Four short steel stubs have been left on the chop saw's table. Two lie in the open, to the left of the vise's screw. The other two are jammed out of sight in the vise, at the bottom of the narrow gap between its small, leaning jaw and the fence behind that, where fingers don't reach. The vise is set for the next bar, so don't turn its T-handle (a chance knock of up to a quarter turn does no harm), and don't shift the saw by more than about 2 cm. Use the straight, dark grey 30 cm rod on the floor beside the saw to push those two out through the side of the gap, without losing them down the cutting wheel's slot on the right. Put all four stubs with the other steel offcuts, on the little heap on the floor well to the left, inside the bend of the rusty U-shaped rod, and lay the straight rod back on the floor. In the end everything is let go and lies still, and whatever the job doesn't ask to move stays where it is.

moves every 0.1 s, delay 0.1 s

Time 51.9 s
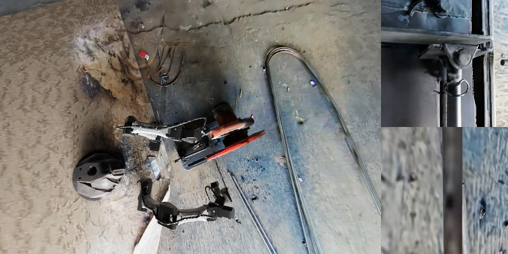C578 R564778205549569554568431527010 L519750278556582487536462415061

R513471506504497490490
R511470505504497490490
R511471505504497491490
R510472505504497491490
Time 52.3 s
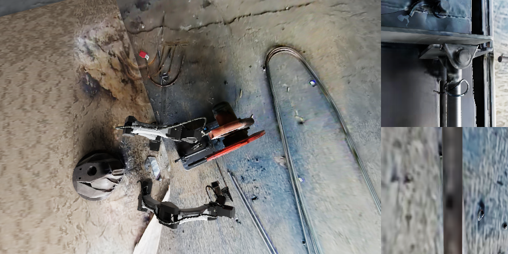C578 R565778205550568554566430527010 L519750278556582487536462415061

R509474505503497492490
R505480503502498494490
R502486501501499497490
R500491500
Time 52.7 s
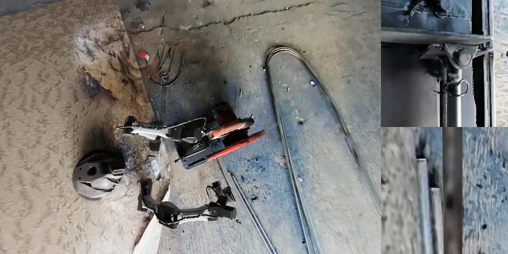C578 R567774207552564557562426526010 L519750278556582487536462415061

R500492499
R500494499
R499495499
R499495499
R499495499
R499496499
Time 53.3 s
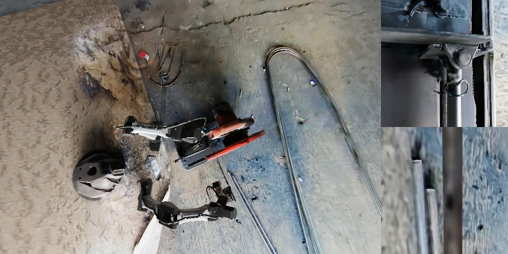C578 R568773207552563558561425526010 L519750278556582487536462415061

R499498499
hold
hold
R500502499
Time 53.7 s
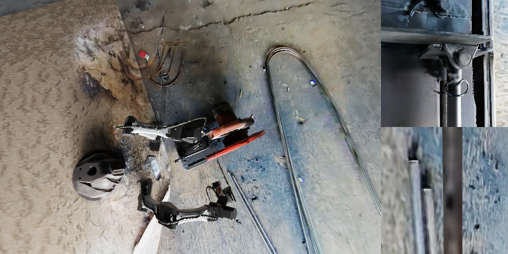C578 R567772207553563557561425526010 L519750278556582487536462415061

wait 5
R500504502
R499507506
R498510509
R497514512
R496515514
R496514514
R497511514
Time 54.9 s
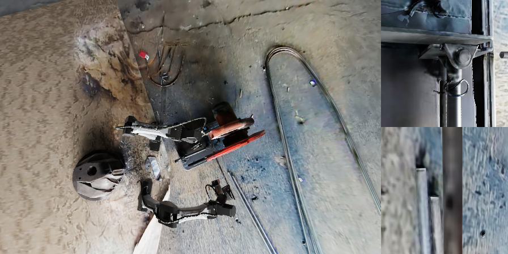C578 R567775209552563557561425527010 L519750278556582487536462415061

R496508514
R496505513
R496503513
R497503512
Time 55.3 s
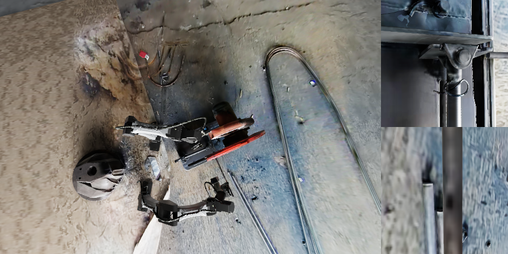C578 R565777213552564557561426528010 L519750278556582487536462415061

R497504511
R497504508
R498504505
R499503503
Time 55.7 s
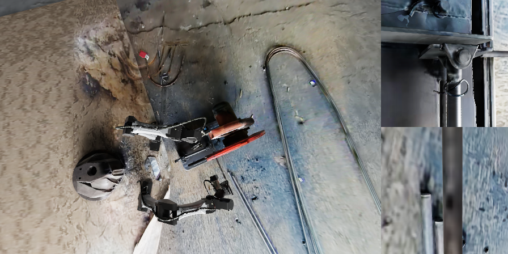C578 R565777216552563557560425528010 L519750278556582487536462415061

R499503502
R498503503
R498503503
R498503503
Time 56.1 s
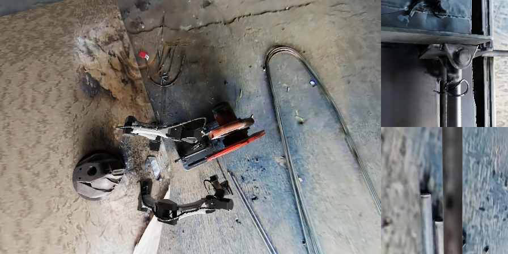C578 R564777216552563557561425527010 L519750278556582487536462415061

R500502502
hold
hold
hold
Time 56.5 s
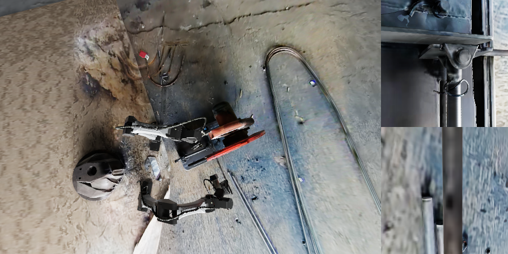C578 R564777216553563557561425527010 L519750278556582487536462415061

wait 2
R499502501
R499502501
R498502503
R498501505
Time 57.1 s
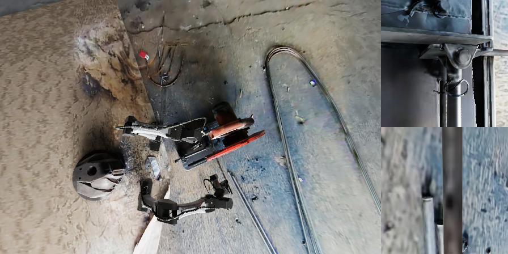C578 R564778216553563557561425527010 L519750278556582487536462415061

R498500507
R498499508
R498498508
R498498508
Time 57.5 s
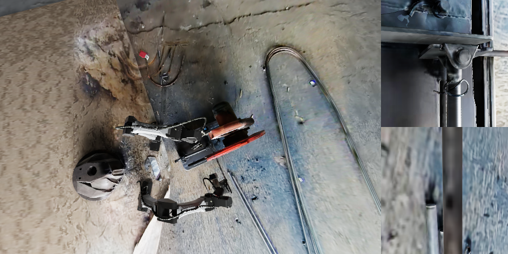C578 R563779218552564557561426527010 L519750278556582487536462415061

R498498507
R498498507
R498498507
R498498507
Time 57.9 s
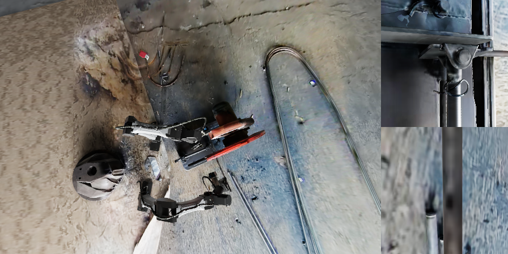C578 R562779220552564557561426527010 L519750278556582487536462415061

R499498505
R500498503
R501498501
hold
